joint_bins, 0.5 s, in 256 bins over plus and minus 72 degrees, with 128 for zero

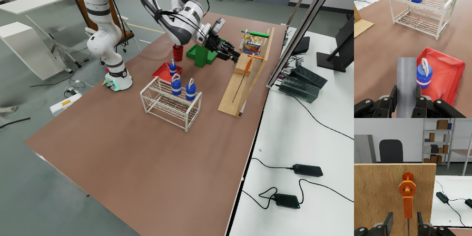R joints 13 11 -1 -112 -140 163 144, 731 -350 343, 95 3 -32, 4 -100 0, 43. L joints -37 18 -28 -119 110 171 -107, 256 -114 196, 38 -63 -68, -86 -52 1, 31. Camera 814 -1087 757, -30 51 -80, 87 50 -1

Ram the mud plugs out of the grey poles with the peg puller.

126 144 129 145 126 129 129 127 128 128 128 128 128 128 128 1
